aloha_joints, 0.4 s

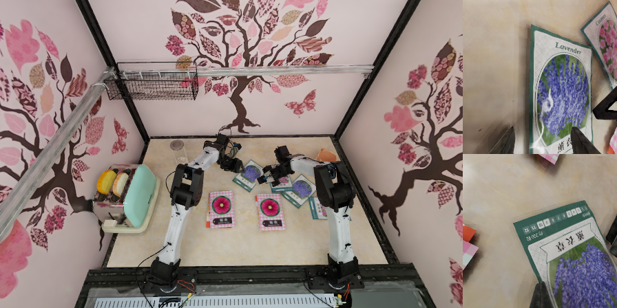R joints 16 129 89 -34 -43 -104, 418 -69 14, 0 71 -71, 82 41 41, 0. L joints -20 144 121 -47 36 5, 486 26 28, 6 -64 -77, -53 -67 52, 53. Camera -129 73 881, 65 -1 -76, -2 -100 -1
[-0.341, 2.510, 2.111, -0.817, 0.635, 0.085, 0.56, 0.273, 2.256, 1.553, -0.596, -0.749, -1.808, 0.00]

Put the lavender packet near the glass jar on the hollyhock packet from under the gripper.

[-0.400, 2.453, 2.000, -0.731, 0.570, 0.030, 0.57, 0.275, 2.267, 1.546, -0.600, -0.718, -1.804, 0.00]
